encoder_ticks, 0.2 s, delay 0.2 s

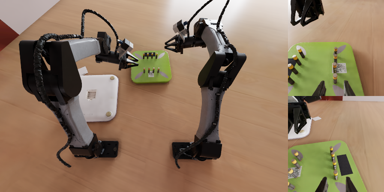R joints -5 156 148 -73 -72 -80, 544 -118 133, 13 94 -30, 99 -14 -1, 28. L joints -3 126 90 -42 70 76, 431 54 121, 4 -95 -32, -100 -4 1, 28. Camera 54 4 556, 38 1 -92, 2 -100 0
1987,3826,3731,1220,1226,1138,28,2018,3480,3075,1574,2849,2911,28

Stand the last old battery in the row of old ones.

1987,3826,3731,1220,1226,1138,28,2026,3479,3091,1539,2867,2928,28
